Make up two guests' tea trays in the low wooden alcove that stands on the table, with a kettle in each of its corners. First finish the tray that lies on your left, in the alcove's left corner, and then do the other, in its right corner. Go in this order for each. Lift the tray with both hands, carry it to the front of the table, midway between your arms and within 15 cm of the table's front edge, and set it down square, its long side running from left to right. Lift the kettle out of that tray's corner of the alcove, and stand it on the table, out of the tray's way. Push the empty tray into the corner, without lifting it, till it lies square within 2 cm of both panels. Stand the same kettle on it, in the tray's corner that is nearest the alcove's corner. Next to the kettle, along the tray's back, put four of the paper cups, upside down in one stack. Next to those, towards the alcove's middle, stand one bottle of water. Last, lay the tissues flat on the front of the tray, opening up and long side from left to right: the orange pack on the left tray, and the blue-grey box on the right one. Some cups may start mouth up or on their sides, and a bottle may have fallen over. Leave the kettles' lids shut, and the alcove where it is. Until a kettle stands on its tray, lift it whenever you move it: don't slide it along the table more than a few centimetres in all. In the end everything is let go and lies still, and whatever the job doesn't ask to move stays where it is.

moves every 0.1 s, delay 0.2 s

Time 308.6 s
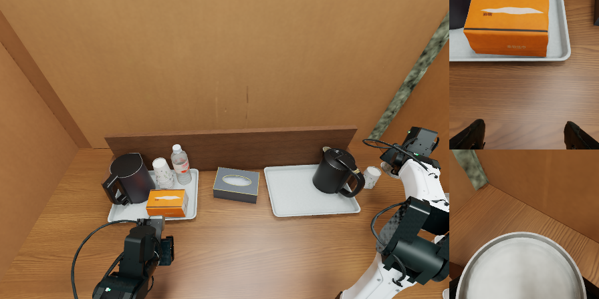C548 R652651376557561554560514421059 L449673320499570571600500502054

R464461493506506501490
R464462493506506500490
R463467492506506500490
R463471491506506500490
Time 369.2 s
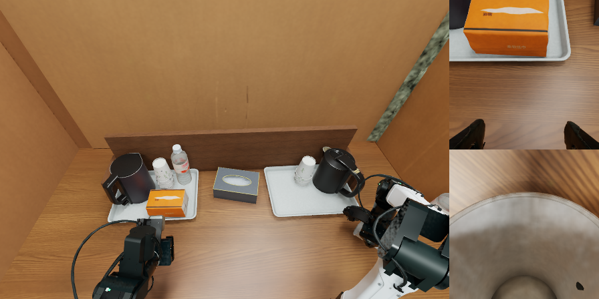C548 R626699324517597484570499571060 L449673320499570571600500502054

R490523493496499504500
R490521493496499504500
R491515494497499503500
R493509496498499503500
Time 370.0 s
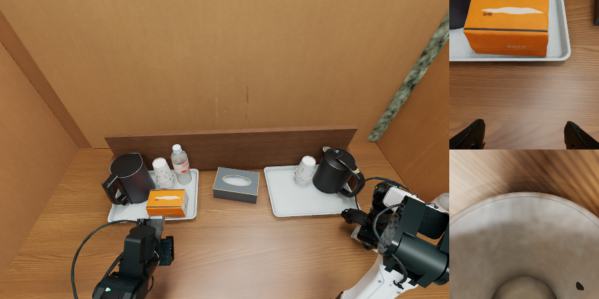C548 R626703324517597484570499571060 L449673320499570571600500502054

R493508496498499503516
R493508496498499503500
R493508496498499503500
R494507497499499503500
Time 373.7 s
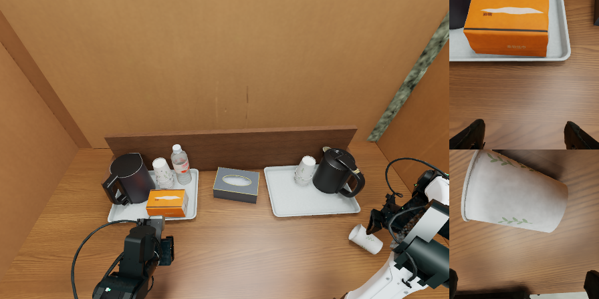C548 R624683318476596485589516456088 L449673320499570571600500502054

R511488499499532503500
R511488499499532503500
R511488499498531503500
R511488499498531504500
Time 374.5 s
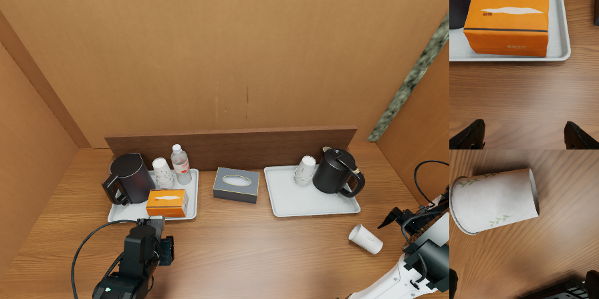C548 R629679316461592499546519413088 L449673320499570571600500502054

R513491500497532504500
R514492500497532504500
R515493501497531504500
R516494502497531503500
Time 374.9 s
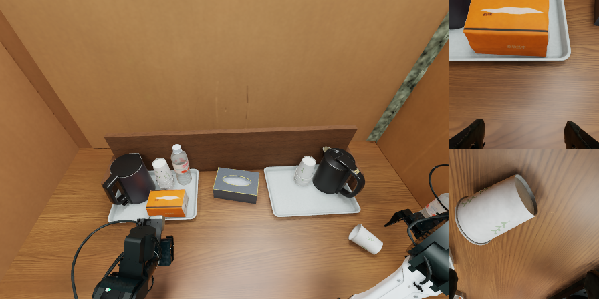C548 R631679316459591507523517404088 L449673320499570571600500502054

R513497502496531503500
R510501501495532504500
R506501500495532505500
R501501498494532507500
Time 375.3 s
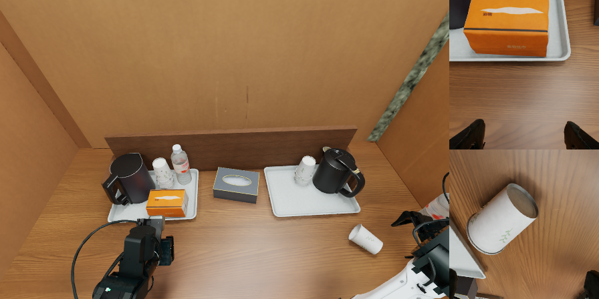C548 R634679316458590515495514401088 L449673320499570571600500502054

R500497499495532505500
R501491500497532502500
R500489500497532501500
R500487500496532501500
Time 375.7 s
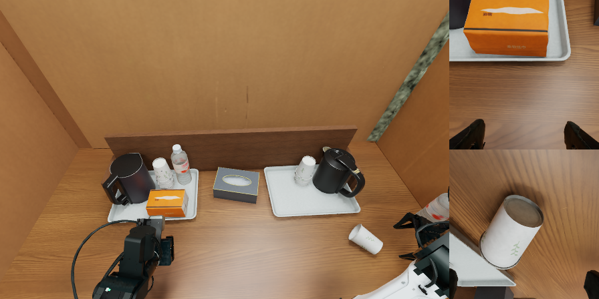C548 R634683317458588521467507406088 L449673320499570571600500502054

R497496503495530503500
R494504504495527505500
R494504503495522505500
R495501503497515502500
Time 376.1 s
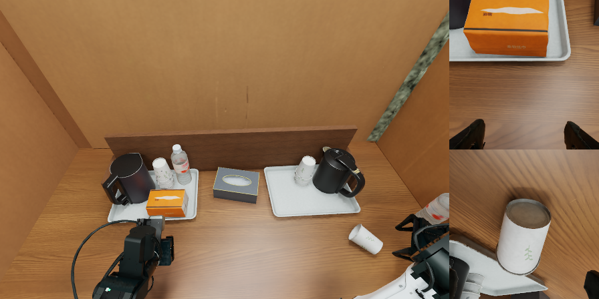C548 R634686318463589528441501419088 L449673320499570571600500502054

R497499505499509499500
R496498505500506499500
R497496504500504498500
R498496503501504498500
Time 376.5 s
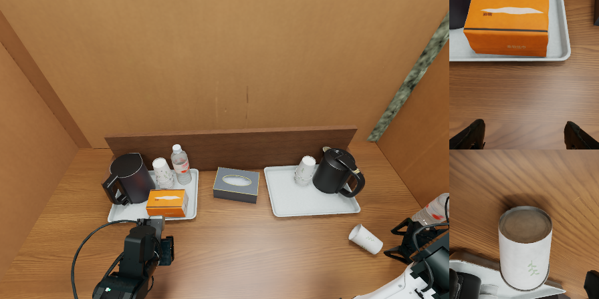C548 R632690319463588529433496426088 L449673320499570571600500502054

R499496503501503498500
R499496502501503498500
R500496503501503497500
R499494502500503498500
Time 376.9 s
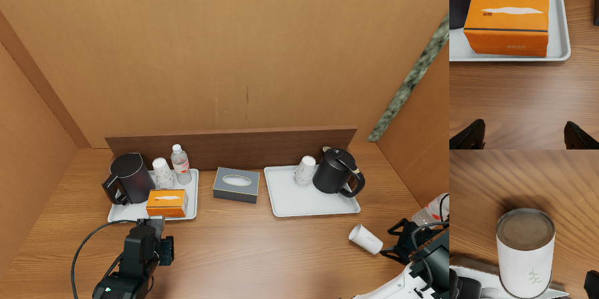C548 R631692320463588529432496426088 L449673320499570571600500502054

R500491501500503498500
R501490500500502498500
R502490500501502498500
R502490500501502498500
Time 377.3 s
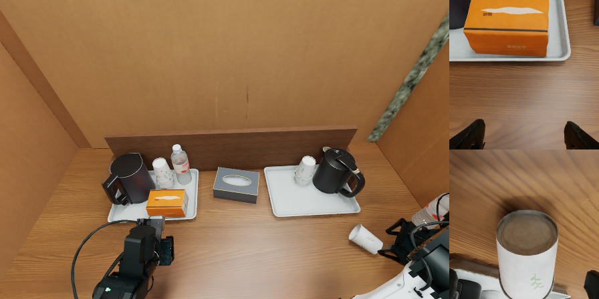C548 R631693321464588529432496427088 L449673320499570571600500502054

R502490500501502497500
R502491500501502497500
R501492500
R500497499
hold
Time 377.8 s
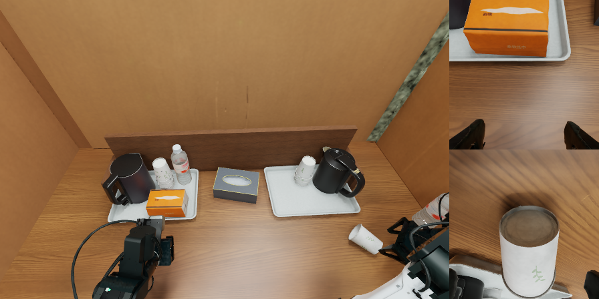C548 R631691321466589531431499428088 L449673320499570571600500502054

hold
hold
hold
hold
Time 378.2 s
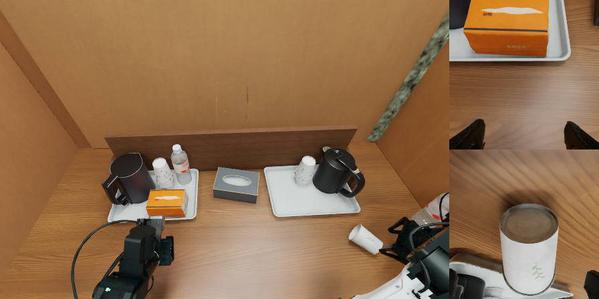C548 R631691321466589531431498428088 L449673320499570571600500502054

R492510501500498500500
R484521503500496500500
R479531505498497502500
R479536507498498504500
R486529505497499504500
R487528504497500505500
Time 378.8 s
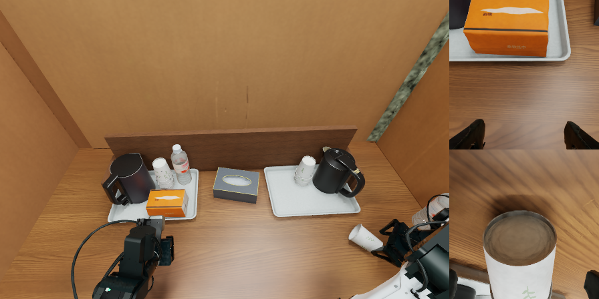C548 R627697322466589530433499426088 L449673320499570571600500502054

R487530505497500505500
R492520504498500503500
R498508503500501501500
R501503502
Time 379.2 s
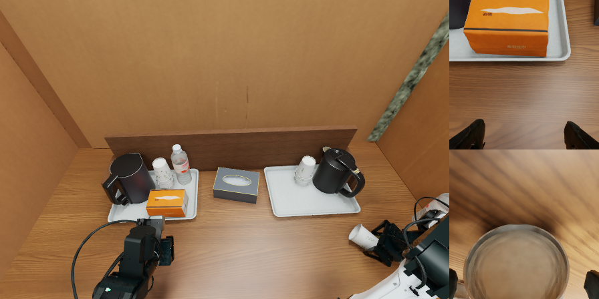C548 R623704324465589529433498425088 L449673320499570571600500502054

R500503501
R499502501
R500502501
R500502501500500501463
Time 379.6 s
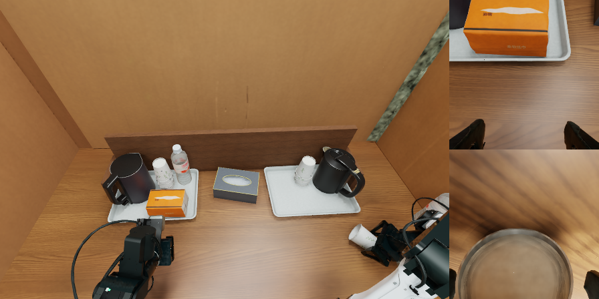C548 R624704324466589529433499426088 L449673320499570571600500502054

R500502501500500501463
R500502501500500501482
R500502501500500501493
R500502501500500501493
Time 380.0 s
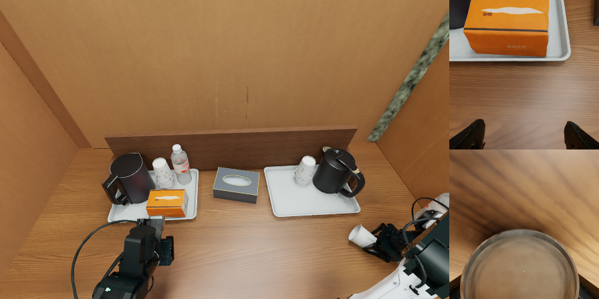C548 R624704324466589530433499426059 L449673320499570571600500502054

R500502501500500501493
R504488503501500499490
R508473505502500497490
R506462509502498494490
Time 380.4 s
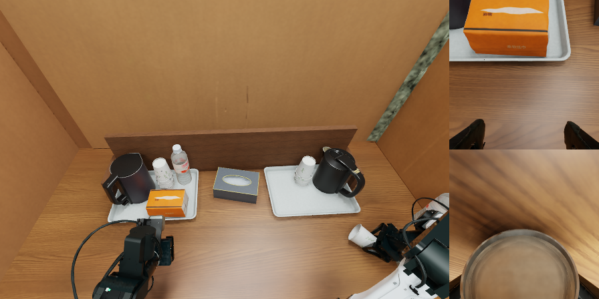C548 R624704324466589530433499426059 L449673320499570571600500502054

R503455513503496491490
R494461515504492486490
R487471514504489483490
R484475514504487480490
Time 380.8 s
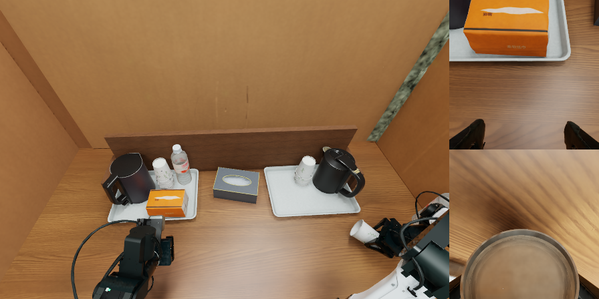C548 R623695327467590530436503424059 L449673320499570571600500502054

R483478512503487479490
R485477514503488478490
R486477514503489476490
R486478514502490476490
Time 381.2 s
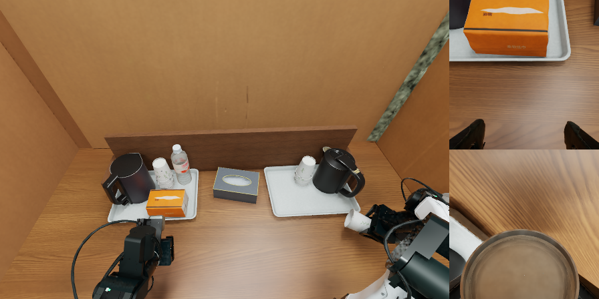C548 R617688334479592533448518416059 L449673320499570571600500502054

R486478513502491475490
R488478514502492474490
R489477514502493474490
R490477515502494473490
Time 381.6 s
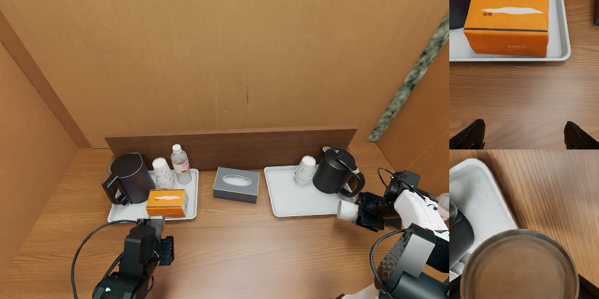C548 R609680343498593537470535411059 L449673320499570571600500502054

R491477515503495472490
R491473517503496471490
R493468519503497471490
R495468524504497470490
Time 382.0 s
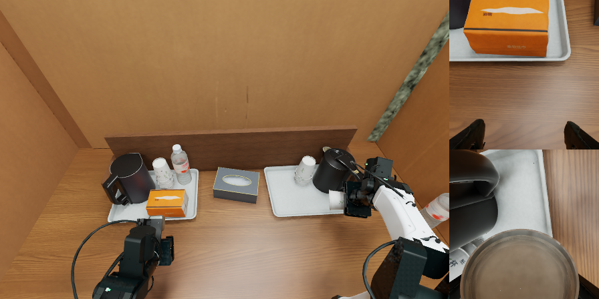C548 R602674351515589543491544411059 L449673320499570571600500502054

R497464531506498469490
R503470523505500476490
R502477520501501476490
R499481522499500474490
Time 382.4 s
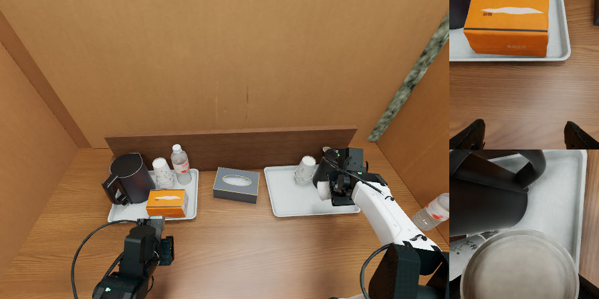C548 R596668359530583548507548412059 L449673320499570571600500502054

R491475529500498470490
R491470530502497468490
R494466530502498467490
R495465530501499466490
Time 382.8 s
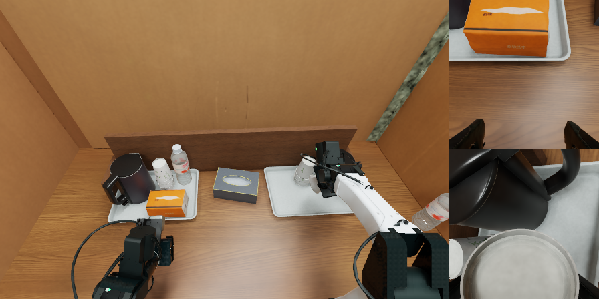C548 R591666367545575549521544413059 L449673320499570571600500502054

R496466531499500466490
R497466532498500466490
R501467534498500466490
R503468534497500466490
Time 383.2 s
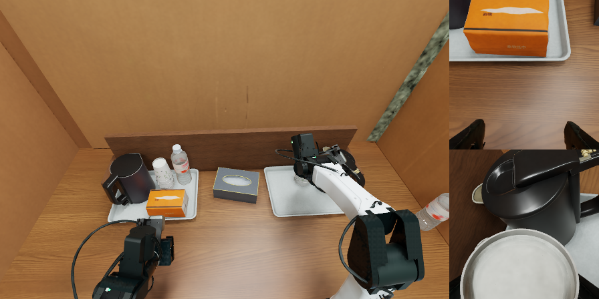C548 R585659380562558552540534415059 L449673320499570571600500502054

R509473532494501467490
R513477529492502469490
R512481516492502477490
R511486513493502481490
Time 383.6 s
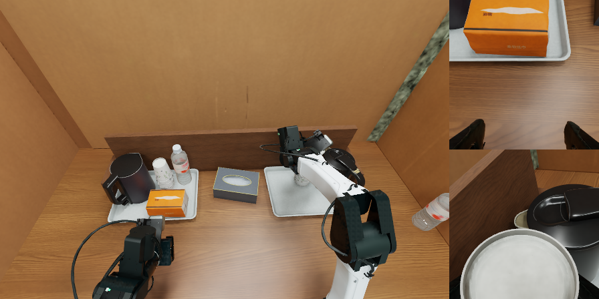C548 R585654393574540554550522416059 L449673320499570571600500502054

R510486515496502485490
R508489513496503488490
R507498505496503491490
R508500499498503493490
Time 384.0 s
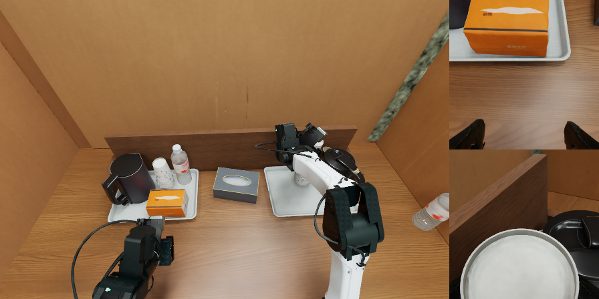C548 R585653398577533554554512416059 L449673320499570571600500502054

R508501496499504494490
R508507493497504495490
R508510492496504495490
R508510492497504496490
